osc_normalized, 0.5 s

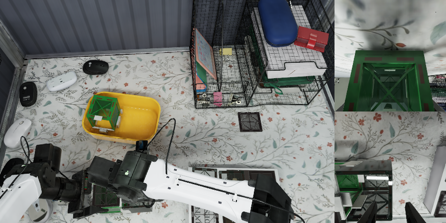R 181 65 111, 17 -5 -98, 1 -100 5, 38. L 184 190 61, 0 -71 -70, 100 0 -1, 77. Camera -5 11 864, 49 -1 -87, -5 -100 -1

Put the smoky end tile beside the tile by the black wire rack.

[-0.019, -0.006, -0.139, -0.012, 0.009, 0.002, 1.00, 0.000, 0.000, 0.000, 0.000, 0.000, 0.000, 0.21]
